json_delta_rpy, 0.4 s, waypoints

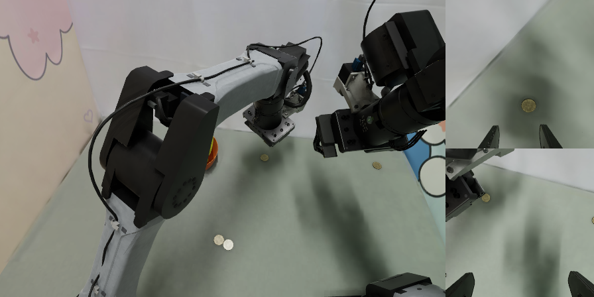R 264 -185 195, 36 3 -93, 8 -100 0, 88. L 374 -86 72, 15 -17 -97, -81 -58 -2, 39. Camera 3 49 561, 57 -4 -82, -4 -100 1

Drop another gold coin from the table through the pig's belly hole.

{"right": {"position": {"x": 0.0, "y": -0.1, "z": 0.0}, "rotation": {"roll": -0.5, "pitch": 0.1, "yaw": 0.0}, "grip": 0.96}, "left": {"position": {"x": -12.7, "y": 4.3, "z": -33.1}, "rotation": {"roll": 2.9, "pitch": 3.7, "yaw": -1.1}}}
